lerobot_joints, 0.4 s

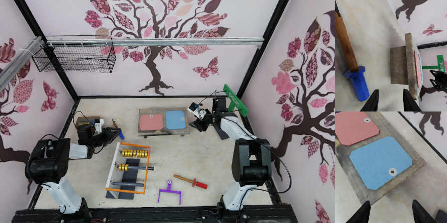R joints 1 100 72 -26 -35 -49, 435 -210 142, 48 57 -67, 83 -55 13, 61. L joints 3 106 39 38 46 -49, 415 214 73, 65 -67 -35, 0 -46 89, 35. Camera -124 -51 889, 64 -2 -77, -2 -100 0
{"right_j1.pos": 0.7, "right_j2.pos": 100.2, "right_j3.pos": 71.8, "right_j4.pos": -26.0, "right_j5.pos": -34.6, "right_j6.pos": -48.7, "right_grip.pos": 65, "left_j1.pos": 3.4, "left_j2.pos": 106.0, "left_j3.pos": 38.7, "left_j4.pos": 38.1, "left_j5.pos": 46.2, "left_j6.pos": -49.4, "left_grip.pos": 37}

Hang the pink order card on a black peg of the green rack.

{"right_j1.pos": 3.1, "right_j2.pos": 120.9, "right_j3.pos": 105.6, "right_j4.pos": -63.1, "right_j5.pos": -37.6, "right_j6.pos": -74.6, "right_grip.pos": 64, "left_j1.pos": 1.5, "left_j2.pos": 119.1, "left_j3.pos": 43.9, "left_j4.pos": 65.7, "left_j5.pos": 58.0, "left_j6.pos": -78.2, "left_grip.pos": 36}
